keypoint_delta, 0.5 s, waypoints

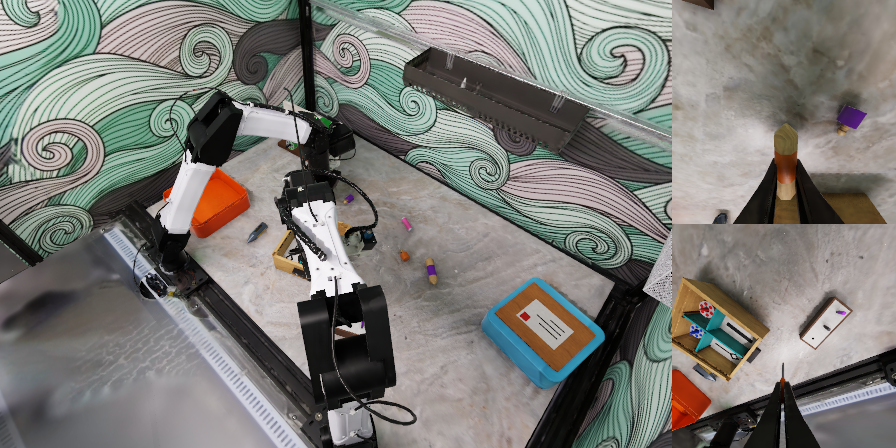R -30 659 420, 8 99 13, 27 11 -96, 5. L -42 782 760, 4 99 9, 91 0 -41, 20. Camera 821, 0 77 64, 100 0 0

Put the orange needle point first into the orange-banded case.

R467466538545488518547488530 L493441484504494449524502435
